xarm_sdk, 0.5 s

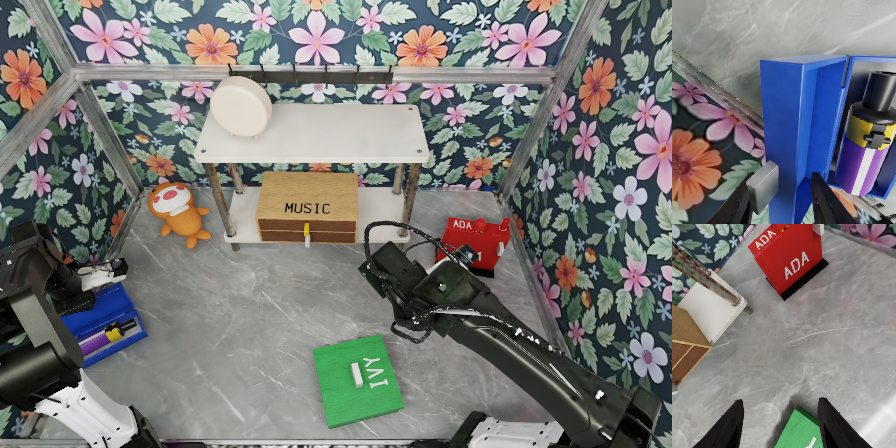R 250 -214 246, 63 -27 -73, -68 -66 -33, 54. L 307 517 100, 21 14 -97, -81 -54 -25, 42. Camera -130 -44 883, 64 -1 -76, 0 -100 1
right.set_servo_cartesian([249.8, -213.9, 246.1, -155.6, -36.7, -61.0])
right.set_gripper_position(484)
left.set_servo_cartesian([306.7, 517.2, 99.9, -165.3, 0.0, -56.4])
left.set_gripper_position(375)

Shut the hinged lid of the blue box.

right.set_servo_cartesian([250.0, -213.6, 246.0, -155.6, -36.7, -61.0])
right.set_gripper_position(491)
left.set_servo_cartesian([250.8, 478.9, 115.6, -144.2, -0.2, -57.3])
left.set_gripper_position(378)
